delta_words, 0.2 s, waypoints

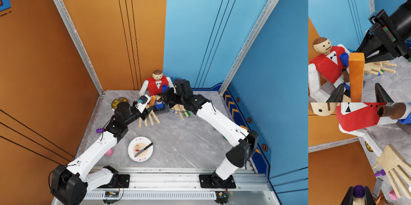R 37 554 512, -64 49 59, 31 87 -39, 17. L -23 548 453, 71 11 70, 67 22 -71, 46. Camera 885, -1 77 64, 100 1 0

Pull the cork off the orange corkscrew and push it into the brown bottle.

R down 2 tipaway 0 close 17 L right 8 up 16 away 9 tipaway 3 tipright 1 close 1
